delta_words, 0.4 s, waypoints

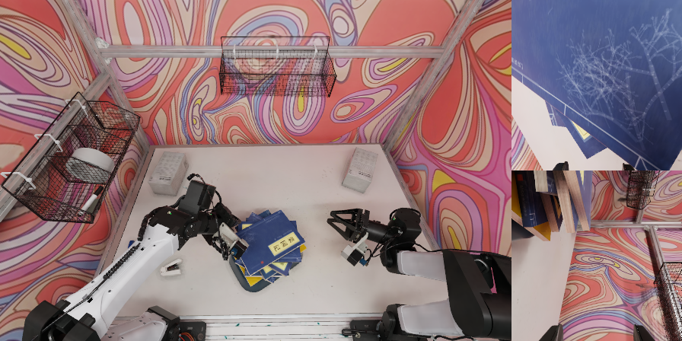R 238 640 337, -92 5 39, -5 -100 1, 45. L -66 645 316, 53 78 33, -57 61 -54, 34. Camera 798, 0 77 64, 100 0 0

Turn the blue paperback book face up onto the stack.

R tipaway 0 L left 18 up 62 away 4 tipaway 5 ccw 4 tipright 5 open 12
